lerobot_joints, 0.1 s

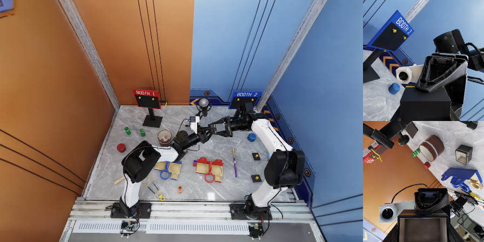R joints 4 99 84 -53 -65 65, 355 -128 238, 10 91 -39, -67 -23 -71, 51. L joints -45 114 60 65 19 -50, 353 -116 234, 43 -88 18, -68 -19 71, 40. Camera -122 41 892, 63 1 -78, 1 -100 -1
{"right_j1.pos": 3.9, "right_j2.pos": 99.0, "right_j3.pos": 84.3, "right_j4.pos": -53.4, "right_j5.pos": -65.0, "right_j6.pos": 64.6, "right_grip.pos": 54, "left_j1.pos": -44.7, "left_j2.pos": 114.1, "left_j3.pos": 59.8, "left_j4.pos": 65.4, "left_j5.pos": 19.1, "left_j6.pos": -49.8, "left_grip.pos": 43}

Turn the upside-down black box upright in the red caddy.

{"right_j1.pos": 3.9, "right_j2.pos": 99.0, "right_j3.pos": 84.3, "right_j4.pos": -53.4, "right_j5.pos": -65.0, "right_j6.pos": 64.6, "right_grip.pos": 47, "left_j1.pos": -44.7, "left_j2.pos": 114.1, "left_j3.pos": 59.8, "left_j4.pos": 65.4, "left_j5.pos": 19.1, "left_j6.pos": -49.8, "left_grip.pos": 38}
